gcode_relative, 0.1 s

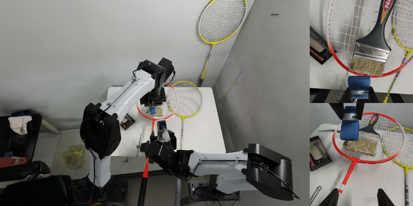R 222 -6 113, 88 16 -44, 18 -98 0, 54. L 326 26 169, 12 1 -99, 11 -99 0, 26. Camera -98 39 859, 53 -3 -85, -2 -100 3

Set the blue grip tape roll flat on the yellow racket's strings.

T1 G91 G1 X11.7 Y6.7 Z1.6 A0.3 B-3.7 C0.0 S55.0
T2 G91 G1 X0.0 Y0.0 Z0.0 A0.0 B0.0 C0.0 S19.2
